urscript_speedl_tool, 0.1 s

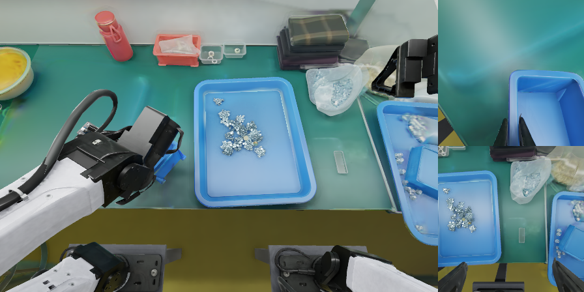R 283 250 212, 1 89 45, 100 0 -1, 92. L -199 474 174, -37 83 41, 59 -13 80, 11. Camera 557, 0 91 41, 100 0 0

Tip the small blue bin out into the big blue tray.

speedl(in_tool([0.000, 0.000, 0.000, 0.00, 0.00, 0.00]), a=5) # right
rq_move(0) # right
speedl(in_tool([0.023, -0.047, 0.080, -0.02, 0.52, -0.01]), a=5) # left
rq_move(255) # left
